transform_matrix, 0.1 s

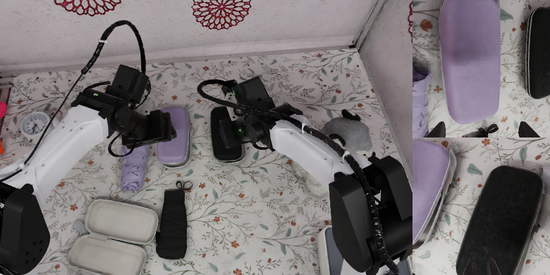R 434 -121 93, 42 31 -85, 30 -93 -20, 11. L 426 48 111, 20 -38 -90, -7 -93 37, 68. Camera 21 -40 833, 48 -3 -88, -8 -100 -1
right matrix: 0.858 0.299 0.416 0.434 0.173 -0.933 0.314 -0.121 0.483 -0.197 -0.853 0.093; gripper: 0.011
left matrix: 0.977 -0.072 0.201 0.426 0.010 -0.926 -0.376 0.048 0.213 0.369 -0.904 0.111; gripper: 0.068

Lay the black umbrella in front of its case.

right matrix: 0.756 0.507 0.414 0.419 0.407 -0.860 0.309 -0.111 0.513 -0.064 -0.856 0.131; gripper: 0.017
left matrix: 0.994 -0.082 0.069 0.411 -0.061 -0.961 -0.270 0.095 0.089 0.264 -0.960 0.105; gripper: 0.079
